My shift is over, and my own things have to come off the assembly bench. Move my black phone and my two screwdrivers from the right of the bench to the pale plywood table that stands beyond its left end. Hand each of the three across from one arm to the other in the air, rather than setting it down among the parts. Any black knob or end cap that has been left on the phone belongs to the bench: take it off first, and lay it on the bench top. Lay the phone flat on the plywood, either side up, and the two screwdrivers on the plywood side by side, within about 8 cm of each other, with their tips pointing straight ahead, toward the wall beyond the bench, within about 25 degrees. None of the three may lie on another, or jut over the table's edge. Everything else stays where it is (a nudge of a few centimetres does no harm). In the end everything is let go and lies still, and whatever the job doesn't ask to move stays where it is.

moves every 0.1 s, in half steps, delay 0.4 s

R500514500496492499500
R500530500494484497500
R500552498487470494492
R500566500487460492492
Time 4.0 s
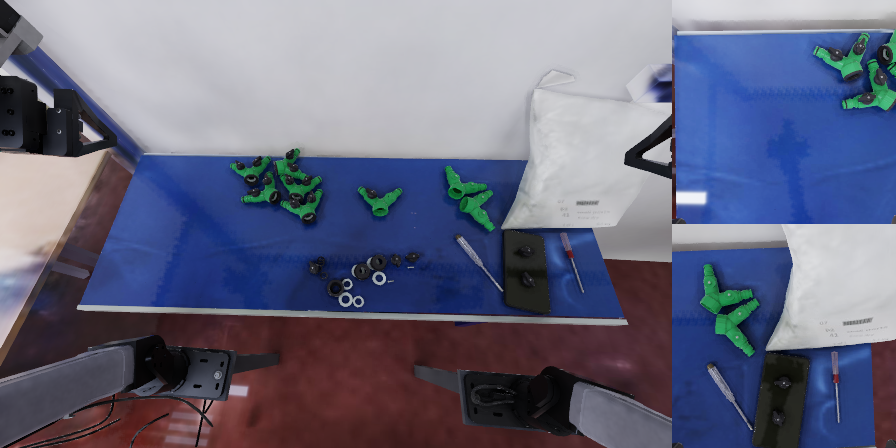C564 R593563301505588548600499491092 L414564314502588548600501494092

R496566503487454492490
R497568505489450491494
R495566507489448491491
R497570508487446492494
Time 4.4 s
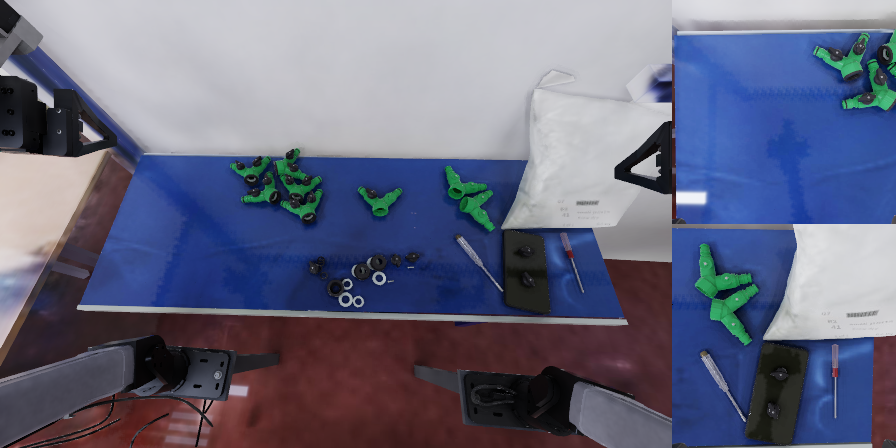C564 R593570300504591542600497498087 L414564314502588548600501494092

R497570508487446492492
R497572506487446492494
R497572505487448492491
R496572503485448492494
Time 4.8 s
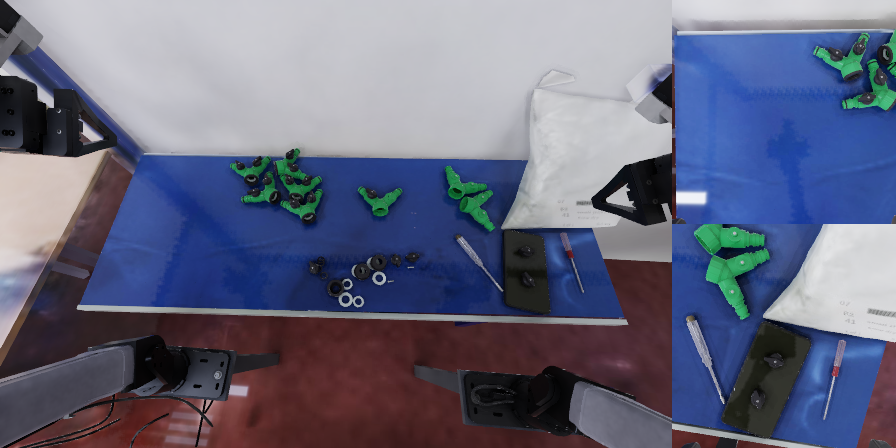C564 R593583299499595532597494523074 L414564314502588548600501494092

R498574502484448490492
R500576502483448490494
R500576498482446488491
R500576498482446488494
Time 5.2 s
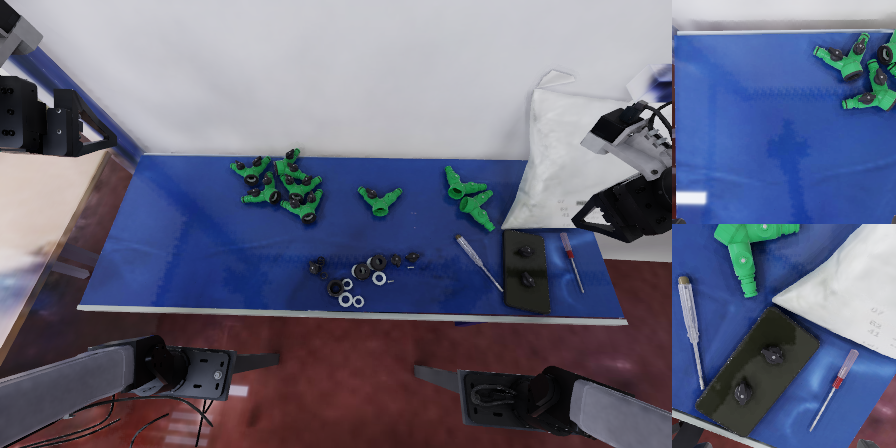C564 R593593299496597524590493544065 L414564314502588548600501494092

R499552496486460490500
R499548496486462490494
R499544496486464490494
R497550492485464492500
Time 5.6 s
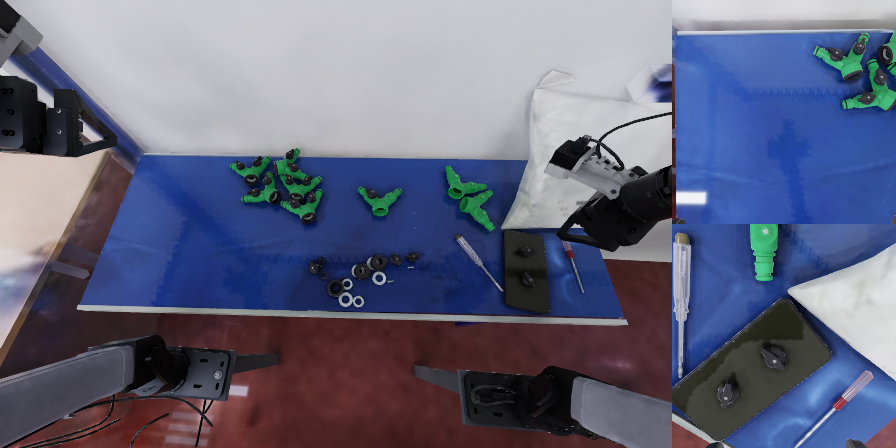C564 R593605299494599514577495563055 L414564314502588548600501494092

R498540488487474494500
R498532488487478494494
R498528488489478495494
R496530488487480496500
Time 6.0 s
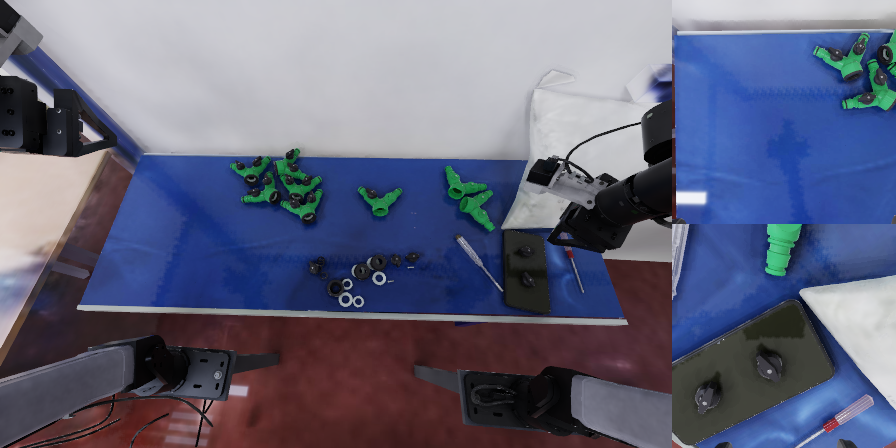C564 R593612300496599510565495576048 L414564314502588548600501494092

R496530484485480496500
R494528487485482496500
R496528486487482496500
R496528484487482496500
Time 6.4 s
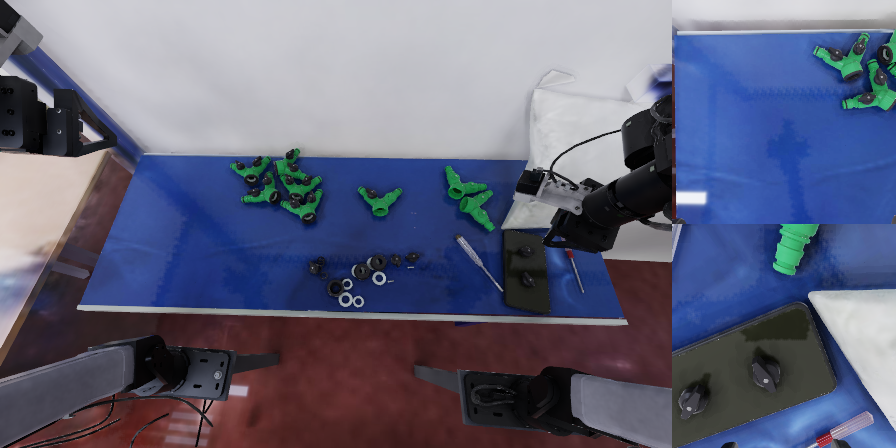C564 R594617301498600507557496582043 L414564314502588548600501494092

R496522482488486498500
R496516484488488498500
R494512485490492499500
R494510483490494499500
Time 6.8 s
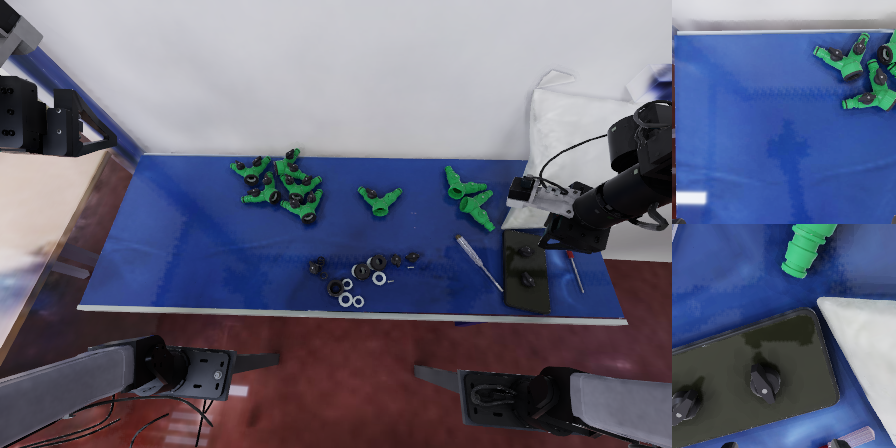C564 R594620301499600504552497585043 L414564314502588548600501494092

R494508483490494499500
R494508483490494499500
R494508483490494501500
R496506482490496501500
